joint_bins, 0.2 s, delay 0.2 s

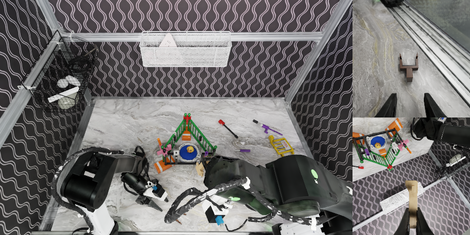R joints 88 84 116 -84 41 -103, 125 -19 407, 68 43 -59, -13 87 48, 9. L joints -18 100 40 -50 55 112, 130 117 42, -44 -71 -55, -86 51 3, 39. Camera -125 56 891, 63 1 -78, 0 -100 -1

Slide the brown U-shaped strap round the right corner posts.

128 128 128 128 128 128 0 128 127 127 129 129 129 111
